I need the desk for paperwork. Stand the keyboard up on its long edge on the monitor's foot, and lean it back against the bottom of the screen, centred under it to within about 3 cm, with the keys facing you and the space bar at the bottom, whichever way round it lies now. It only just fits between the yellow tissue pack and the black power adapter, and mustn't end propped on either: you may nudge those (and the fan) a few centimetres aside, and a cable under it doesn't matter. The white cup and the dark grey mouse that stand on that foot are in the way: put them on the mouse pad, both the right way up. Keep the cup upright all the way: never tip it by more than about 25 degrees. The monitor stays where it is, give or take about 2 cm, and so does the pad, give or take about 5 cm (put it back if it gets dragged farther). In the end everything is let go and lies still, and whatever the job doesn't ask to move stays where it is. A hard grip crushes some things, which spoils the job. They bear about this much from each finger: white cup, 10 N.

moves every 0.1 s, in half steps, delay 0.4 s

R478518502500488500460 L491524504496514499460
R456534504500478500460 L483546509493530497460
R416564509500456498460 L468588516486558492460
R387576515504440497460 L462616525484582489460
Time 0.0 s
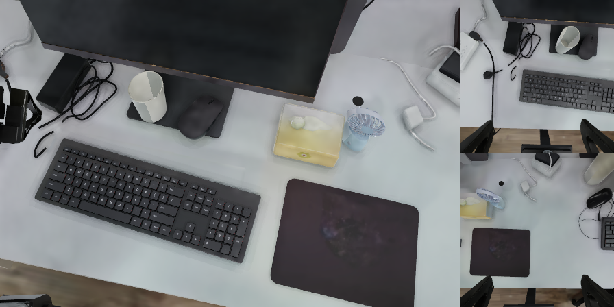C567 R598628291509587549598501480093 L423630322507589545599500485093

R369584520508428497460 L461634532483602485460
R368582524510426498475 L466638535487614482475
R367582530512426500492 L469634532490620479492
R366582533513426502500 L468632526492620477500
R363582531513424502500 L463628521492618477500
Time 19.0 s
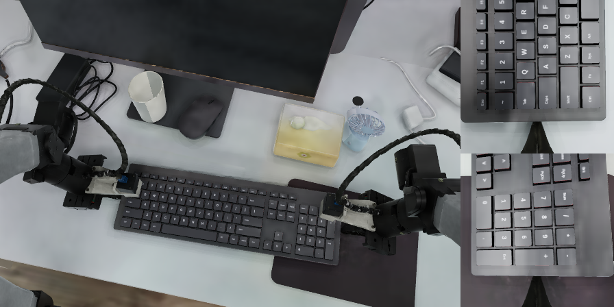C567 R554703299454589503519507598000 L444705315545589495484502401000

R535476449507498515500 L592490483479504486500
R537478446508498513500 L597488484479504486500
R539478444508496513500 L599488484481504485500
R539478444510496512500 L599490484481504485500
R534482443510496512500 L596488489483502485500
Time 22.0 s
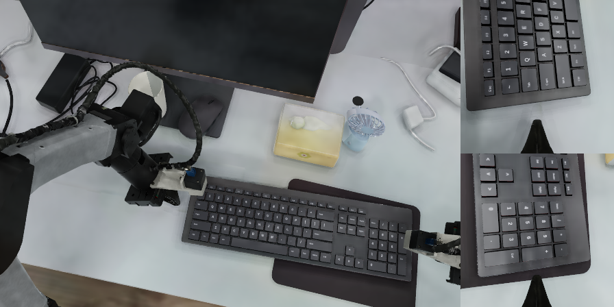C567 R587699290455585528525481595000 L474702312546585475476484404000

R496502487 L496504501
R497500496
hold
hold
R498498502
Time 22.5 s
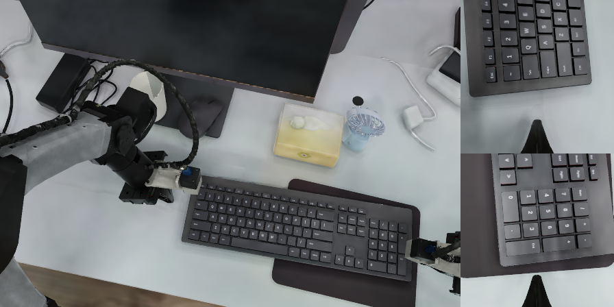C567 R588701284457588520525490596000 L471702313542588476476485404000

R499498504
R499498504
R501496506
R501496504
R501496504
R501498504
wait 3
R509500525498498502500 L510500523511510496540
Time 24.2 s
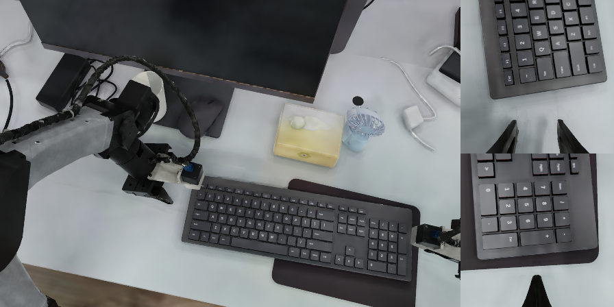C567 R592701292457588519523490597000 L473701319544588482469496405046

R486530490482496503500 L507514505509508502500
R490522488486498503500 L504512501505506503500
R494514491490498500500 L504512497503506504500
R496512491490500500500 L503512495503504504500
R496512491490500500500 L503510495
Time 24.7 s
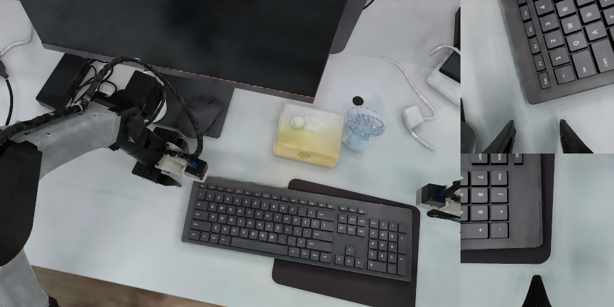C567 R595703307455588513518495598000 L477703327547588492458514410049

R496512491490500500500 L502506498
R497512492492500499500
R499508494494500499500
hold
hold
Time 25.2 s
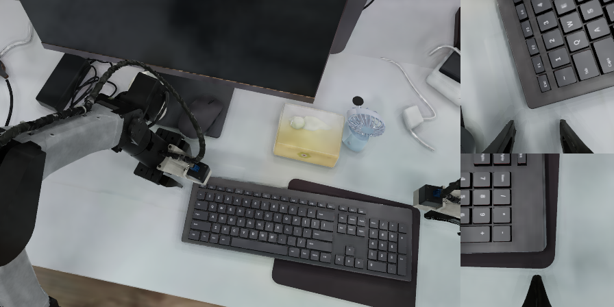C567 R595703306454588511518497598000 L477704327546589492456515411049

hold
hold
hold
hold
R490500502 L510500498
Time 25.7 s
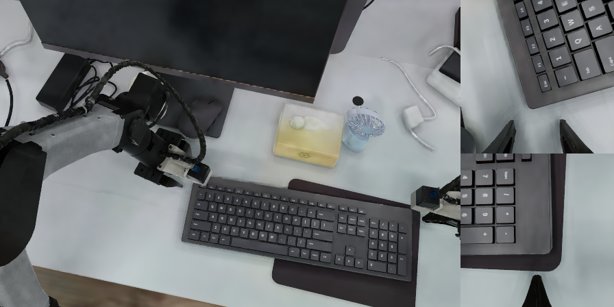C567 R594705305454589508518500598000 L477704327545589493456515411049

R480500504 L520500496
R472500505 L526500495
R470500503 L528498499
R474498503502500502500 L525496504500498498500
R478496504505502503500 L523494506499498496500
R483492505505502505500 L520492509
R484492503507500505500 L520490509501498494500
R487492504507500505500 L518490509501498494500
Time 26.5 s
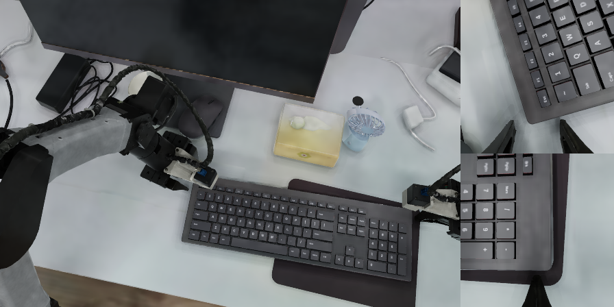C567 R590705305454589506517502599000 L481704326545589492455515412049

R488492502507500505500 L518490507501498494500
R488492502507500505500 L516490507
R488492502507500505500 L515490505
R488492502507500505500 L515490505
R489492504507500505500 L515490505
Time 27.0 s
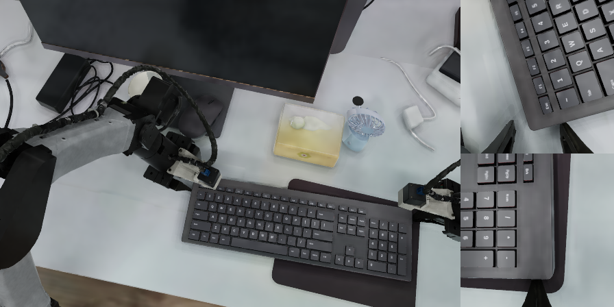C567 R589705306454588505517503599000 L482705325545589491455514412049

R488492502505500505500 L515490505
R488492502503500506500 L515490505
R488494502503500506500 L515490505501500494500
R490494502501500506500 L515490505503502493500
R490494502501500506500 L515490505503502493500
R490494502501500506500 L515490505503502493500
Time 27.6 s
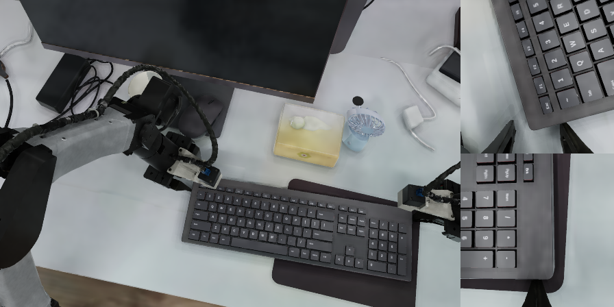C567 R589705306454589507517501599000 L482705325545589491456513411049

R490494502 L515490505503502493500
R490494502 L515490505503502493500
R490494502 L513490506503502493500
R490494502 L513490506503502493500
R490494502 L513490506503502493500
R492494501 L513490506505502493500
R492494501 L515490505505502493500
R484494501501500508500 L518488501505502493500
R480492500500500510500 L524484498504504491500
R480490502501500508500 L524480498504504491500
R478486502501500508500 L526476499504506491500
R478480502501500508500 L528468497506506491500
R476474500501500508500 L530460497506508489500
R473468499501500508500 L531454494504510487500
R473462495499498508500 L531446492504512487500
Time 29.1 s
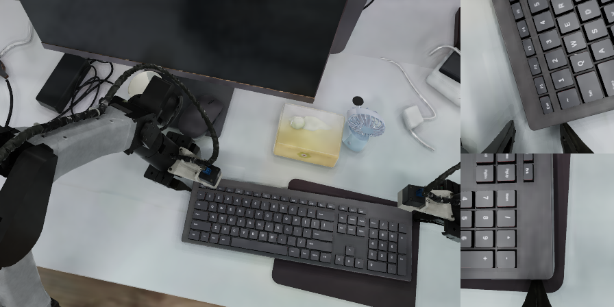C567 R589705306455589507517500599000 L482705326544589491456512411049

R471456487498498509500 L530436488505514485500
R470450481493498507500 L529430482505516485500
R468438471491498508500 L530420474507520484500
R467428463489498508500 L528414466505522485500
R466422447489498508500 L526410455505526485500
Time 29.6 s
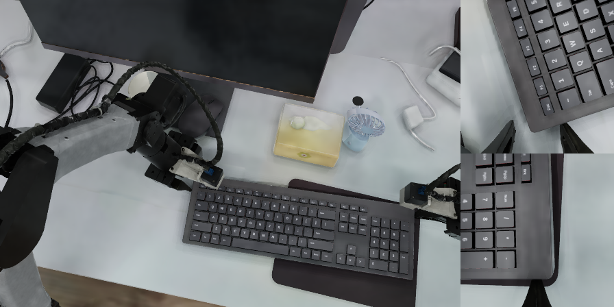C567 R589702306456589510518498598000 L482703325542590490454511412049

R464420435487498508500 L526408444503528483500
R463422419485498509500 L524408431503532483500
R462428405483496509500 L522410419501532482500
R462440391481496509500 L520420411501534482500
R463450385481496509500 L520430407500532480500
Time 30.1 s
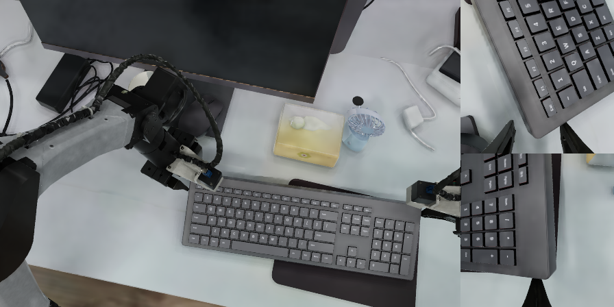C567 R588692304457589512518495598000 L482695322539591489447513416049

R462462383483496509500 L516446408501532482500
R465470384485496509500 L512460408501530482500
R468484390487494506500 L508474411501528484500
R471492396487494506500 L503484414499524486500
R473500407487494506500 L502494424498518488500
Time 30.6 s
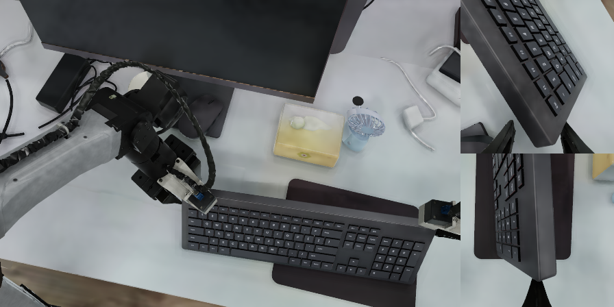C567 R586679291459590513520495598000 L481683311537592486434515426050

R472506416483494509500 L504500434496512489500
R477506443481496509500 L507502460494508491500
R480504467480496512500 L510502486492504491500
R481506475480496512500 L511502496494502491500
R483506475480496512500 L511502496494502491500
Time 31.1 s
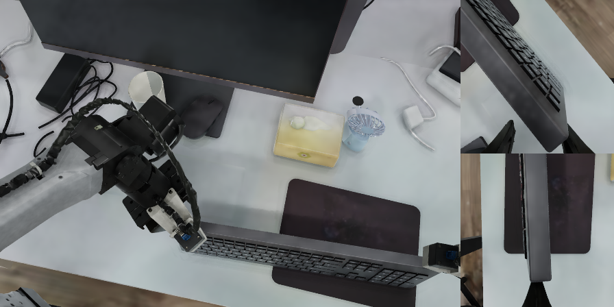C567 R584676277462591516519491598000 L480679298537591484426519436050

R481504475481496509500 L511502496494502491500
R481504475483496509500 L511502496494502491500
R483504475483496509500 L511502496494502491500
R481504475483496509500 L511502496496502491500
R481504475483496509500 L511502496496502491500
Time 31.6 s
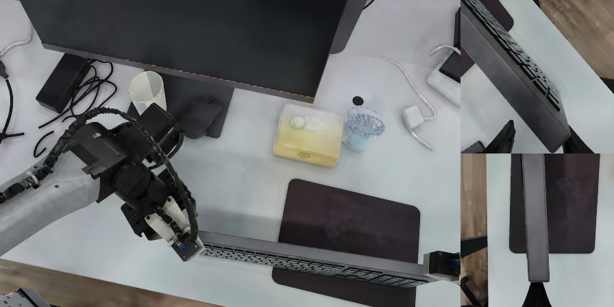C567 R584676275461591515519492598000 L480679296537591483425519437050

R481504475483496509500 L511502496496502491500
R481504475483496509500 L511502496496502491500
R481504475483496509500 L511502496496502491500
R481504475483496509500 L511502496496502491500
R481504475483496509500 L511502496496502491500
R481504475483496509500 L511502496496502491500
R481504475483496509500 L493506485496502491500
R481504475483496509500 L475508476496502491500
R481504475483496509500 L467510465494498491520
R481504475483496509500 L460512457493494497520
R483506475483496507500 L474512456492468514510
R492508477483498505500 L490512459491442528500
R501508482486498501500 L511512470492434536500
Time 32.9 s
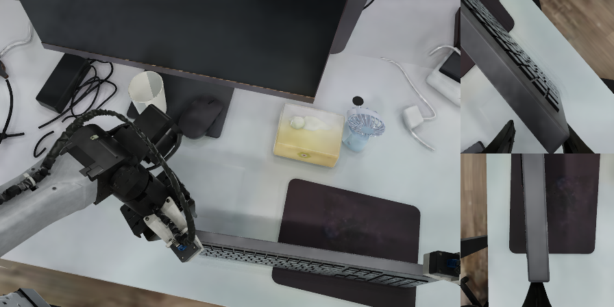C567 R584676275461591515519492598000 L480679295540590483425521437054

R508508488491500496500 L511520492497430539500
R511506492495500493500 L528520511500424543490
R511506494497500492500 L552516519502418544490
R511506496497500492500 L573514521505426540490
R510506500499500492500 L580514524508434535495
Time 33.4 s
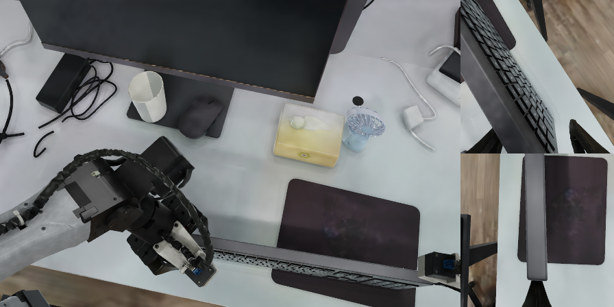C567 R580676273454588509518499598000 L485678284540590483435515425069

R510506500499500492500 L578514528510442531493
R511506502501500492500 L579514530510450531495
R509504502501500494500 L572514529512456530493
R509504502 L566514529512460530495
R509504504 L534516530511468528500
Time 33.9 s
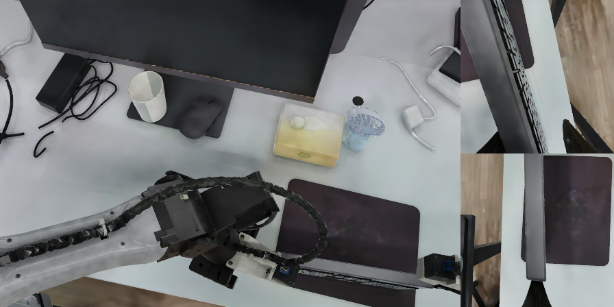C567 R580676272454589507517501598000 L507679280530595490461502408054

R507502505 L510516533511472528500
R505502505 L474516537513480526500
R505502505 L459516540513484526500
R503500506 L450516540515490524500
R503500506 L452514539516492521500
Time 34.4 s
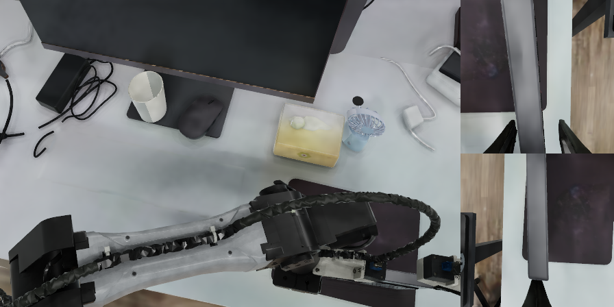C567 R580676271456589506517502599000 L533678278527596493479499402047

R503498504 L457516540516494519500
L459516540515494518500
L464514535513496516500
L471512530512496512500
L478510522508498509500
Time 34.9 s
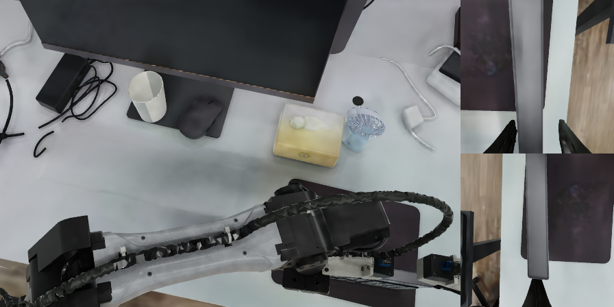C567 R581677272456590507517501599000 L533679278523597494484497401047

L482510513505500507500
L489506504
L496502499
L497500496
L499498496
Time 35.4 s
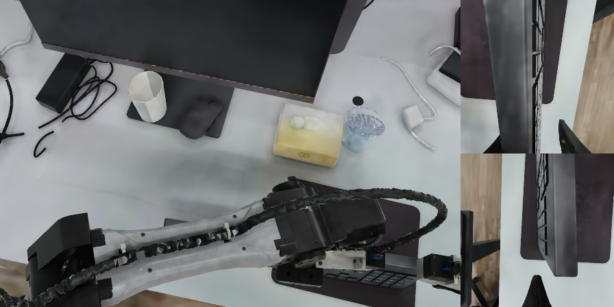C567 R581677272457590507517501599000 L530680282518598500487503401047

L499498496
L499498496
L499498496
L501498496
L499498496
L501498496
L501498496
L501498496498500498462
L502498498498500498462
L502498498498500498481
L503498506502498498489
